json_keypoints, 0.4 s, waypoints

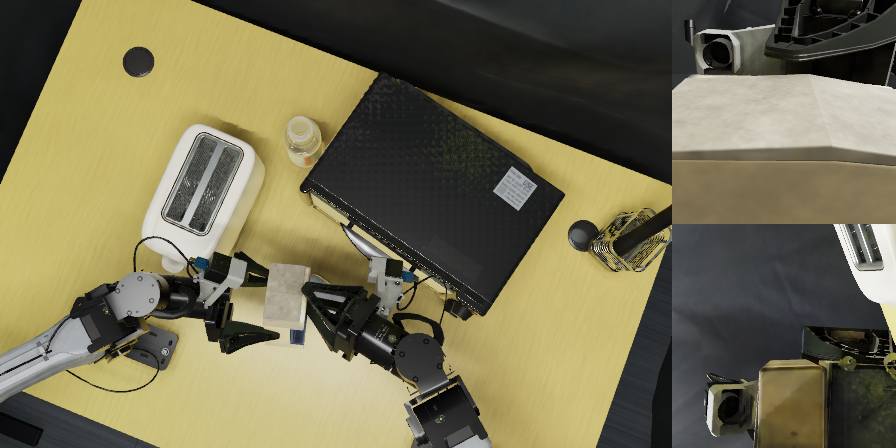R 197 28 320, 16 97 -19, -42 -10 -90, 42. L 164 70 282, 26 -97 -2, -84 -24 48, 83. Camera 229 2 1216, 8 3 -100, 37 -93 0
{"right": {"points": [177.4, -88.1, 342.6, 210.2, 31.4, 348.0, 183.8, 24.8, 291.7]}, "left": {"points": [133.0, 185.5, 284.0, 121.0, 57.5, 307.0, 207.6, 81.8, 257.1]}}

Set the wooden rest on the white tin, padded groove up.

{"right": {"points": [179.4, -86.8, 345.8, 211.2, 33.1, 351.2, 184.2, 25.8, 293.7]}, "left": {"points": [133.4, 185.3, 285.4, 138.9, 62.2, 298.2, 191.0, 76.9, 268.4]}}
